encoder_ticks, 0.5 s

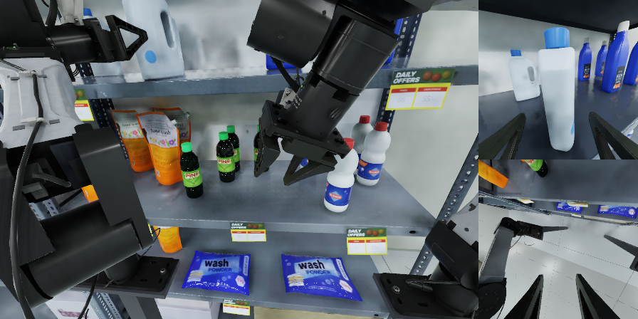R joints 95 80 88 -74 12 84, 7 -1 265, 17 41 -89, 19 -91 -38, 47. L joints 46 34 54 3 69 -20, 208 297 469, 90 -42 14, -42 -91 -3, 91. Camera -255 11 420, 89 13 -45, 12 -99 -5
3129,2961,3050,1208,2185,3001,47,2566,2439,2660,2087,2835,1823,91

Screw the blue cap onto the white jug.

3129,2961,3050,1208,2185,3001,48,2707,2407,2585,2368,2947,1561,92
